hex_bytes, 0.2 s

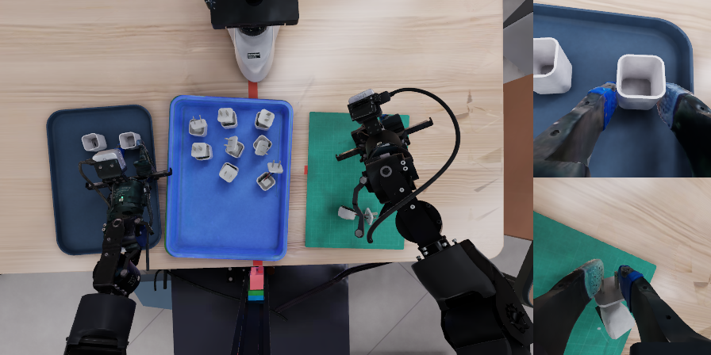R 224 654 93, 18 83 52, 85 -40 35, 15. L -268 701 50, -15 52 84, 98 -1 18, 31. Camera 724, 2 100 -3, 100 -2 0

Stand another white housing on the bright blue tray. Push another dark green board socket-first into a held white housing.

8DA6A46149D294F7C4FFF800800800800800800FFF
